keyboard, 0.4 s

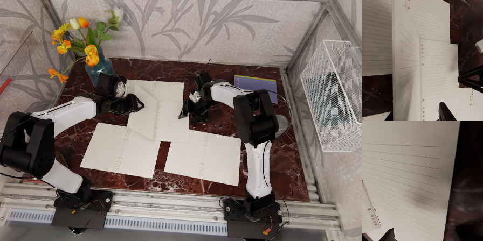R 40 831 527, -52 86 -1, 86 52 -5, 64. L -162 748 531, 52 73 44, 83 -56 -6, 40. Camera 860, 2 85 53, 100 -2 0

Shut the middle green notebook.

R> d2 f1 x1 L> r1
